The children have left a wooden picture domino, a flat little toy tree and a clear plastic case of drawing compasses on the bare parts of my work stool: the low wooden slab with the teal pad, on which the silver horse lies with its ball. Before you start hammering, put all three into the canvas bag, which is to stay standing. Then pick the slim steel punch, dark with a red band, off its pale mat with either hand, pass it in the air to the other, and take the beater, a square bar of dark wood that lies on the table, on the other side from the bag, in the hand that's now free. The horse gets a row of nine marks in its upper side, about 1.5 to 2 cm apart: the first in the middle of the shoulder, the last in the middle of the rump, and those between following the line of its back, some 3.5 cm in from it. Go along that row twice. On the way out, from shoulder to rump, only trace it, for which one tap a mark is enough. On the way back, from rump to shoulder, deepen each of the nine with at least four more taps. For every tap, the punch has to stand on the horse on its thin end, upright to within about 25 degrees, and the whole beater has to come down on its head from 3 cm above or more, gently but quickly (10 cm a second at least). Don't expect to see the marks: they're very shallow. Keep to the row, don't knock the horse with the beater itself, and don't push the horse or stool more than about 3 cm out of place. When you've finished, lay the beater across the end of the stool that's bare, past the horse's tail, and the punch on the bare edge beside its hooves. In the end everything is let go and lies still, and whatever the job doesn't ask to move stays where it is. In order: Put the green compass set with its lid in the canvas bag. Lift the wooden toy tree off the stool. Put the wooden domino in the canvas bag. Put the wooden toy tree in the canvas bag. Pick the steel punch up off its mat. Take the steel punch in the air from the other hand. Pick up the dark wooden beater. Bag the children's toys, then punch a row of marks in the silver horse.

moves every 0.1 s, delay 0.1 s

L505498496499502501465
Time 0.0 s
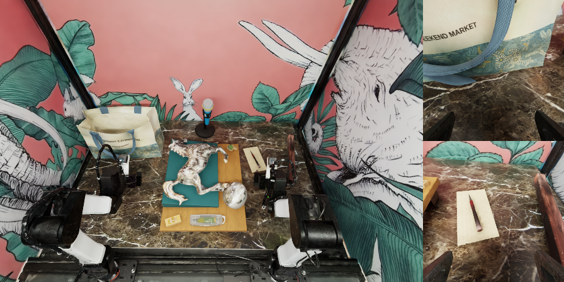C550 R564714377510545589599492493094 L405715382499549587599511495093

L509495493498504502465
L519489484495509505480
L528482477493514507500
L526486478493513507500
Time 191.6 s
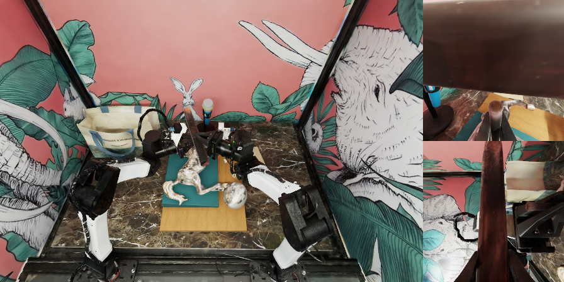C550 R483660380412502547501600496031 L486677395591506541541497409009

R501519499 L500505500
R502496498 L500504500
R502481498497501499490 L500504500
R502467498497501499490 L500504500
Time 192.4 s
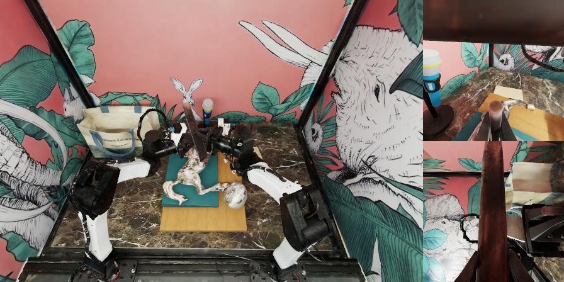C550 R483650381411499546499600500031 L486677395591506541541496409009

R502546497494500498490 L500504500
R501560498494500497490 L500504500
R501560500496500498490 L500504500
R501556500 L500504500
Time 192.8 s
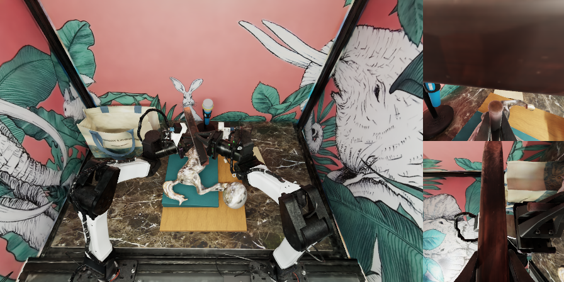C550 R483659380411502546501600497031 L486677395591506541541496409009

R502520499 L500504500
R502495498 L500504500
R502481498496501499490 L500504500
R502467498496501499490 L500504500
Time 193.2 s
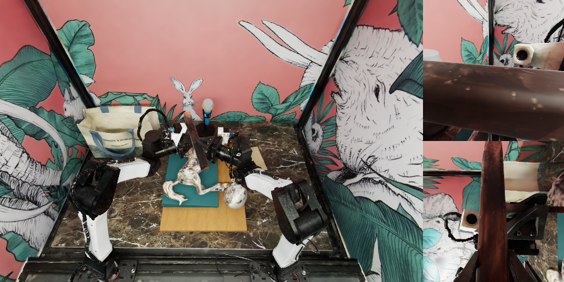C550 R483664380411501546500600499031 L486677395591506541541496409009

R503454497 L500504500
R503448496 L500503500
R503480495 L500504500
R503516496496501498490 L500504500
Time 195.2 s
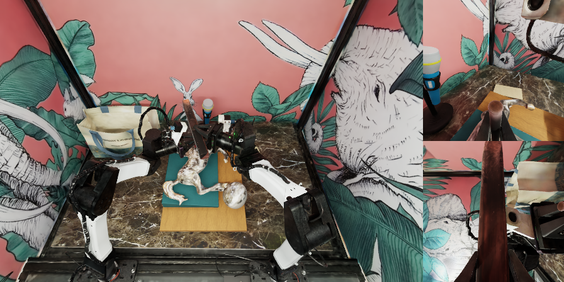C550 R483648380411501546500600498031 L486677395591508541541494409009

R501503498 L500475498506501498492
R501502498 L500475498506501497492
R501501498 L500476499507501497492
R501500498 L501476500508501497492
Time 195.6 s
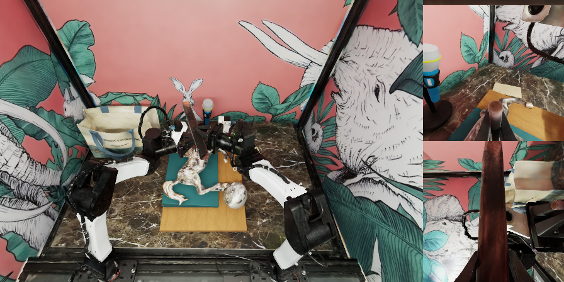C550 R483649380411502546501600496031 L486677395591510541542493409009

R501500498 L501477500508501497492
R501499498 L501477500508500497492
L500477500508500497492
L500479500507500497492
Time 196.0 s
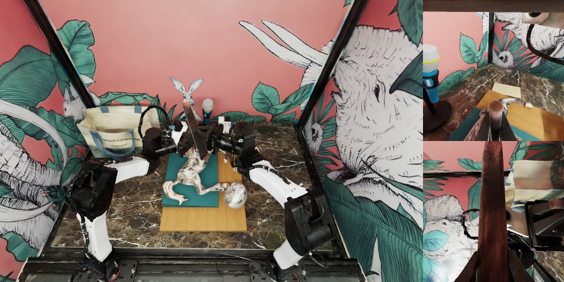C550 R483649380411503546501600496031 L486677394591510540541493409009

L500482501507500497492
L500489501504500498492
L500497501
hold
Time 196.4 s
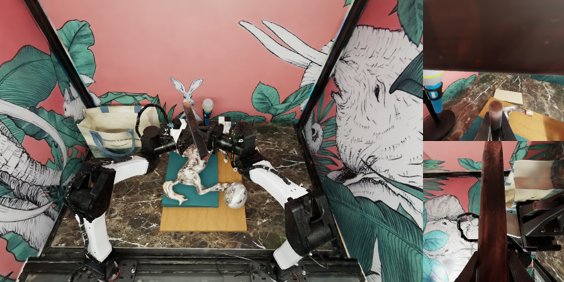C550 R483649379411503546501600496031 L487671395591505540541498409009

L500503500
L500503500
L500503500
L500503500
L500503500
L500503500
L500503500
L500503500
R502500509 L502501508
R503499518500501500490 L505499516
R503499518 L505509515
R500499515 L504527512
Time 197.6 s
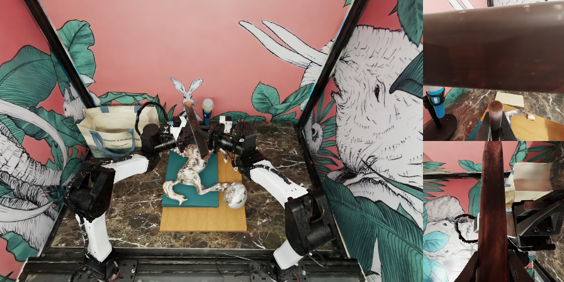C550 R484648381412502548501600496031 L487667396591502541541500409009

R497501509 L502547506492500503492
R496501506 L501552504489500504492
R496516506 L500541501491500504492
R496531506 L500530501493500503492
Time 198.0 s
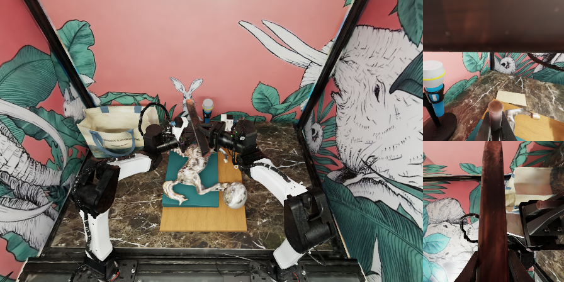C550 R485648383412502548500600496031 L488673398591504540541498409009

R497544505 L500524501494500502492
R498555503 L500524501494500502492
R498555502 L500522501495500502492
R499551502 L500520501496500502492
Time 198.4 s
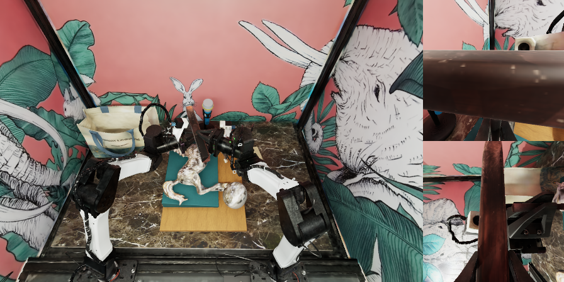C550 R484660384412503548501600496031 L488674398591506540541497409009

R499520501 L500515501
R499496501 L500508501
R500482501496500498490 L500508500
R500467501496500498490 L500508500
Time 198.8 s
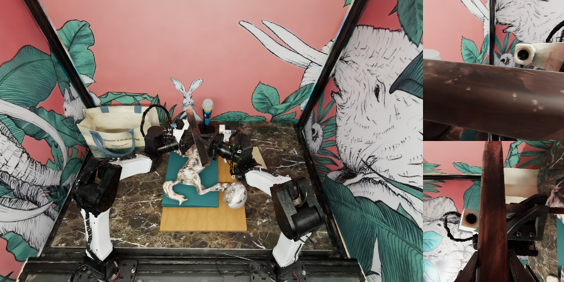C550 R484664384412500548499600499031 L488677398591507540541495409009

R500455499 L500508500
R501447498 L500508500
R501478498 L500508500
R500513498 L500507500
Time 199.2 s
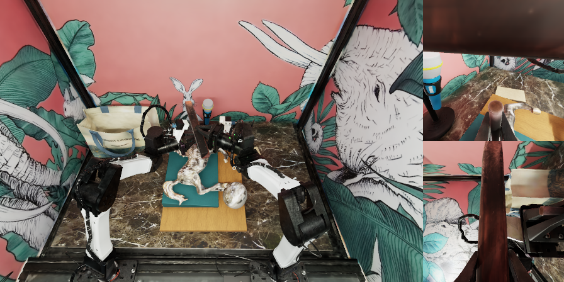C550 R484651385412500548499600499031 L488677398591507540541496409009

R500544499496499498490 L500507500
R499558500495499498490 L500507500
R499558502497500498490 L500507500
R499554502 L500507500
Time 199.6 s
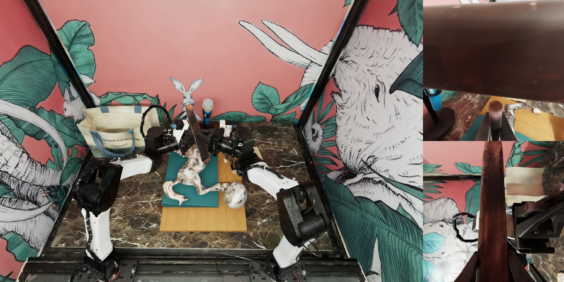C550 R484660384412502548501600496031 L488677398591506540541496409009

R500518501 L500507500
R500496501 L500507500
R499482502496500498490 L500507500
R499468501497500498490 L500507500
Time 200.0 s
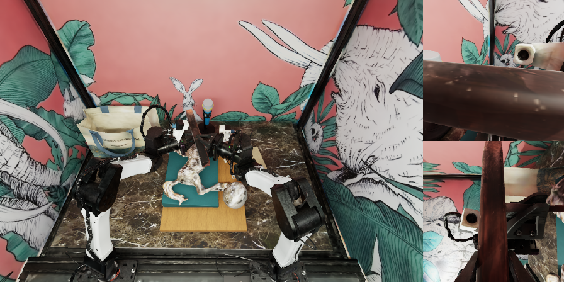C550 R484664384412501548500600498031 L488677398591506540541496409009

R500455500 L500507500
R501448498 L500507500
R501478497 L500507500
R501512497 L500506500
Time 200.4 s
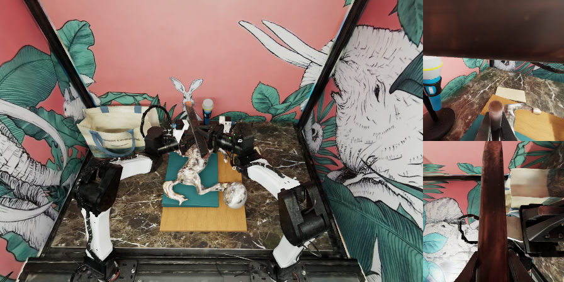C550 R484651385412500548500600499031 L488677398591506540541496409009

R500543498496499498490 L500507500
R499557500496499498490 L499506500
R499557502 L500506500
R499554503 L500506500
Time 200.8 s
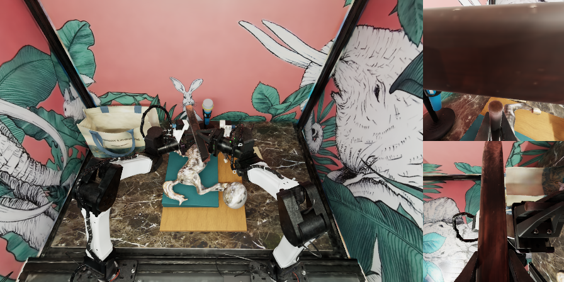C550 R484660383412502548501600496031 L488677398591506540540497409009

R500519501 L500506500
R500496501 L500505500
R500482501496500498490 L500505500
R500467501496500498490 L500505500
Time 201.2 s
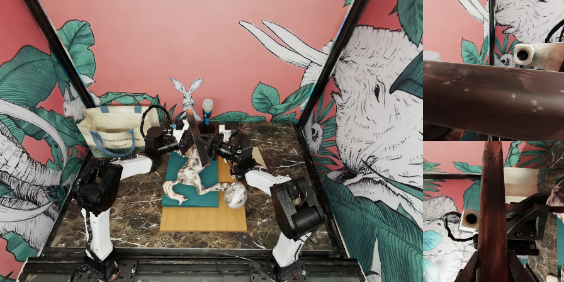C550 R484664384412500547499600499031 L488677398591506540540497409009

R501454500 L500505500
R501447499 L500505500
R501478498 L500505500
R501514498497500499490 L500504500
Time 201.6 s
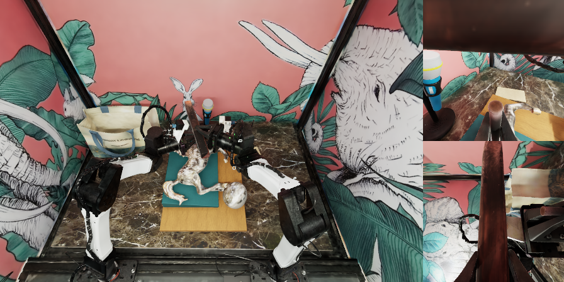C550 R484651385412500547499600500031 L488677398591506540540497409009

R501545499495500498490 L500505500
R500558500495500498490 L500505500
R499557502497500499490 L499505500
R499553503 L500504500
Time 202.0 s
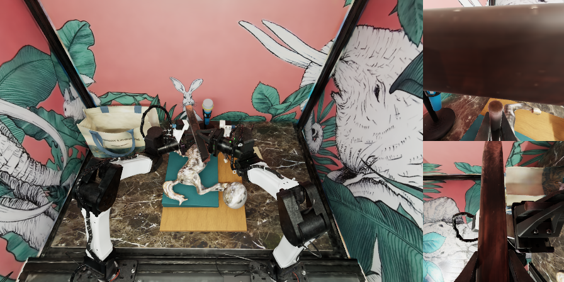C550 R484660383412502547501600496031 L488677398591506540540497409009

R500519502 L500505500
R500496502 L500504500
R500481502496500498490 L500504500
R500467502496500498490 L500504500
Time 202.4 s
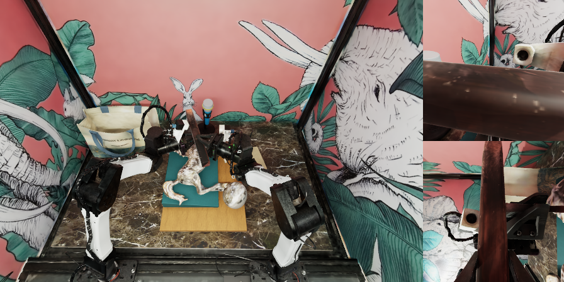C550 R484664384412500547499600499031 L488677398591506540540497409009

R501454500 L500504500
R501448498 L500504500
R501478497 L500504500
R501514498497500499490 L500504500
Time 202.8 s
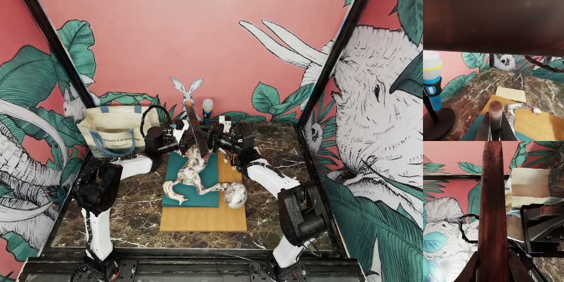C550 R484651385412500547499600499031 L488677398591506540540497409009

R501544499495500498490 L500504500
R500558500495500498490 L499505500
R499558502497500498490 L500504500
R499554503 L500504500
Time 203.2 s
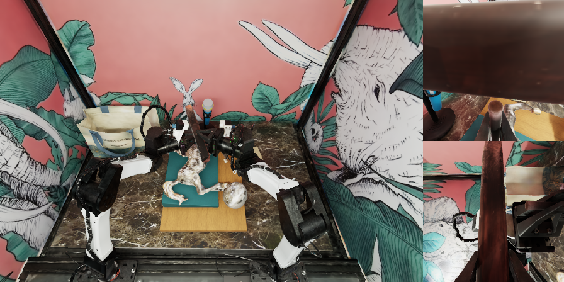C550 R484660383412502547501600496031 L488677398591506540540497409009

R500519502 L500505500
R500496502 L500505500
R500485502496500498490 L500504500
R500482502496500498490 L500504500
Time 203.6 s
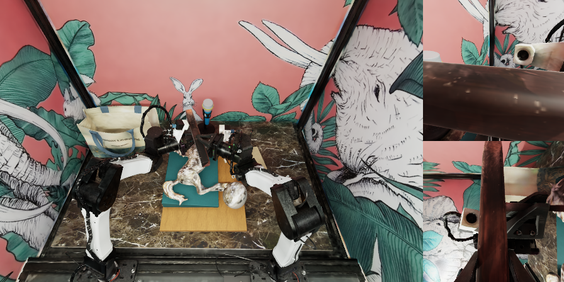C550 R484664384412500547500600499031 L488677398591506540540497409009

R501462500 L500489500501500499492
R501444499 L500475500503500499492
R501452499 L500475500503500499492
R502469497 L500476500503500499492
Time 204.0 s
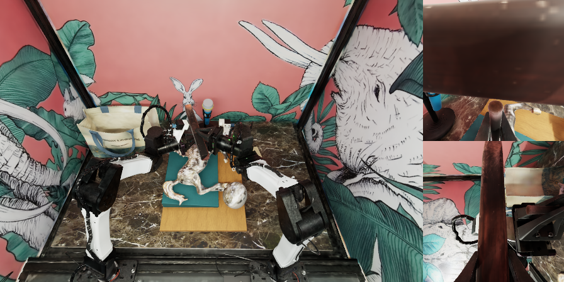C550 R484654385412502547500600497031 L488677398591507540540496409009

R501493497 L499476499504500498492
R500508500495500498490 L499476499504500498492
R500508501496500498490 L499476499504500498492
R500504500 L499475499504500498492
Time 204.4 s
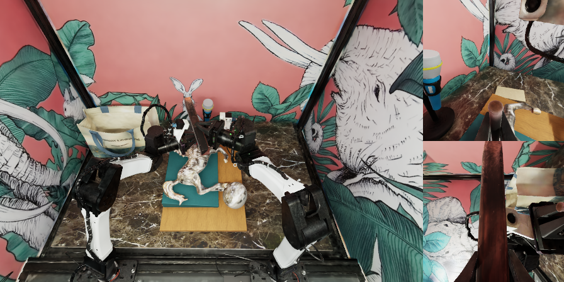C550 R484648384412501547500600498031 L488677399591507540540496409009

R500503500 L499476499504500498492
L499476499505500498492
L500477499506500497492
R500498500 L500477500507500497492
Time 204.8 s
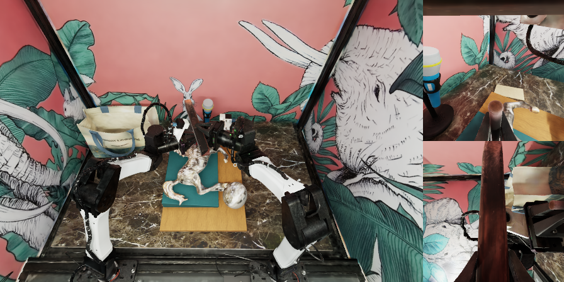C550 R484649384412503547501600495031 L488677398591510540540493409009

R500497501 L500477500507500497492
R500497501 L500478500507500497492
R500497500 L500478500507500497492
R500497500 L500479501507500497492
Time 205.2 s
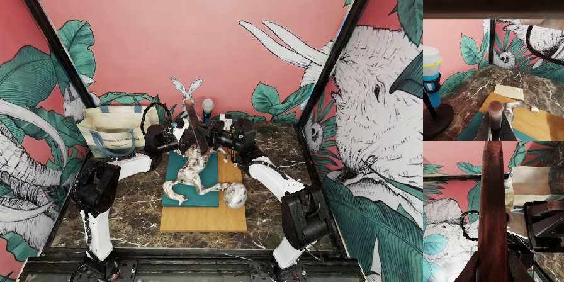C550 R484649384412503547501600495031 L488677398591510540540493409009

R500497500 L500482501506500497492
R500497500 L500487501505500498492
R500498500 L500494500503500499492
hold
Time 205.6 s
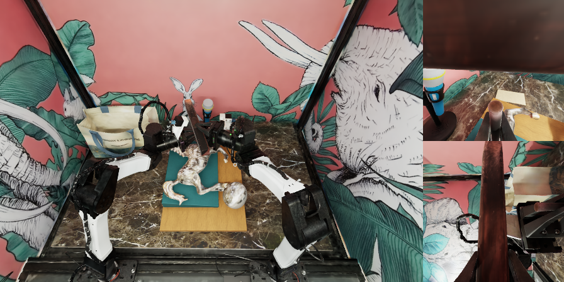C550 R484649384412503547501600495031 L488672399591505540540498409009

hold
L500502500
L500503500
L500503500
L500503500
L500502500
L500503500
L500503500
L500502500
R507498503 L500502500
R515496505 L500502500
R529495504502499499490 L500502500
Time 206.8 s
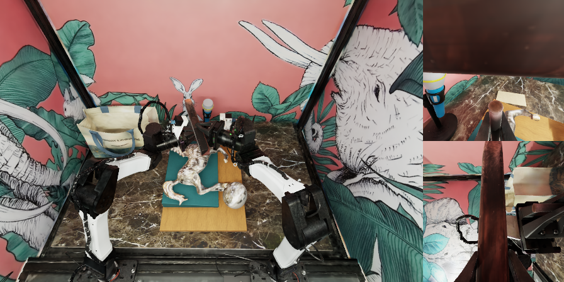C550 R485649384412503547501600496031 L488671399591505540540498409009

R538493500504498497490 L500502500
R533493496504497496490 L500502500
R526497478508493492490 L500502500
R520504464511490489490 L500502500
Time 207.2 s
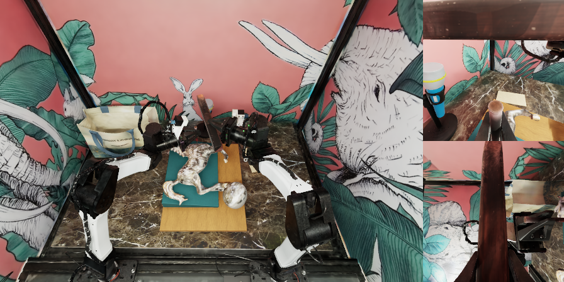C550 R497647387413503550503600500031 L488671399591505540540498409009

R513509464509490489490 L500502500
R512518460509490488490 L500502500
R514525461510490486490 L500502500
R512529467506492488490
